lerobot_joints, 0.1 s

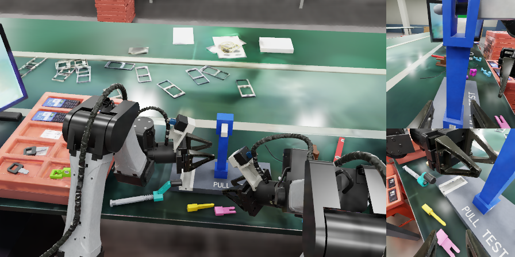R joints -3 78 23 7 -50 -39, 282 -83 87, 46 75 -47, 84 -54 -3, 37. L joints -9 125 47 75 70 1, 384 -20 110, 19 -98 -2, -98 -19 3, 48. Camera -262 -45 730, 76 8 -64, 10 -99 0
{"right_j1.pos": -2.7, "right_j2.pos": 78.2, "right_j3.pos": 23.1, "right_j4.pos": 7.2, "right_j5.pos": -50.4, "right_j6.pos": -38.5, "right_grip.pos": 39, "left_j1.pos": -9.3, "left_j2.pos": 125.4, "left_j3.pos": 47.4, "left_j4.pos": 74.6, "left_j5.pos": 70.1, "left_j6.pos": 1.4, "left_grip.pos": 51}

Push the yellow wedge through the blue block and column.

{"right_j1.pos": 4.1, "right_j2.pos": 74.2, "right_j3.pos": 26.0, "right_j4.pos": -4.3, "right_j5.pos": -46.0, "right_j6.pos": -43.4, "right_grip.pos": 39, "left_j1.pos": -6.2, "left_j2.pos": 122.5, "left_j3.pos": 47.5, "left_j4.pos": 68.8, "left_j5.pos": 69.2, "left_j6.pos": 1.5, "left_grip.pos": 52}
